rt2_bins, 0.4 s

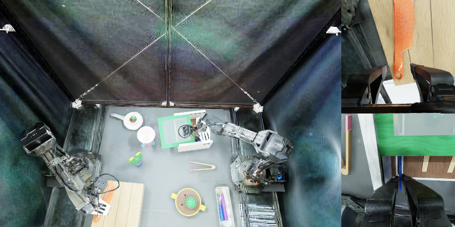R 178 -202 102, -8 -4 -100, 98 16 -9, 3. L -193 313 143, -1 1 -100, -29 -96 -1, 41. Camera -210 -10 1220, 43 -1 -90, 2 -100 2

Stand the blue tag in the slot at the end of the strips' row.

0 128 129 121 128 128 128 255 128 128 128 128 128 128 94
